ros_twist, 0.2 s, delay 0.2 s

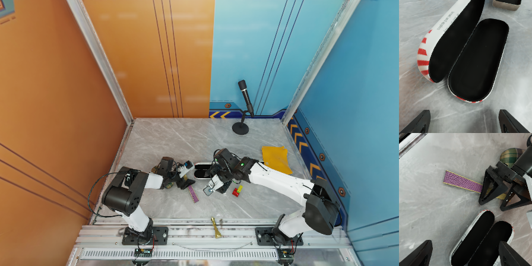R 207 1 127, 10 50 -86, 66 61 44, 74. L 288 111 21, 32 -74 -59, -91 -42 2, 75. Camera -133 54 880, 65 1 -76, 0 -100 0

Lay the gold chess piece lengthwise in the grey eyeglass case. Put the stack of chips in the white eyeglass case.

right_twist: {linear: {x: -0.258, y: 0.001, z: -0.045}, angular: {x: -0.66, y: -0.41, z: 1.35}}
right_gripper: {position: 0.061}
left_twist: {linear: {x: 0.029, y: 0.114, z: 0.046}, angular: {x: 0.48, y: 0.38, z: 0.40}}
left_gripper: {position: 0.075}
